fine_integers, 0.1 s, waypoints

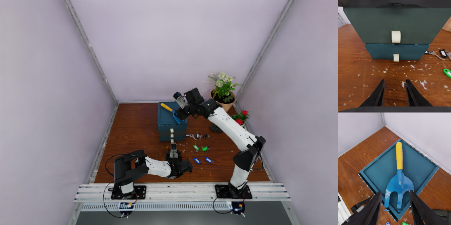R 377 11 292, 48 50 -72, 71 -70 -1, 49. L 234 44 53, 90 5 -42, 5 -100 -1, 44. Camera -115 65 867, 65 0 -76, 0 -100 -1
37711,1092,29193,-24567,-10288,-9938,4922,23397,4378,5300,-26185,-567,-16639,4383

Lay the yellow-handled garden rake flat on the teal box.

38080,672,28940,-24874,-10237,-9818,4952,23479,4394,5363,-26218,-665,-16553,4394
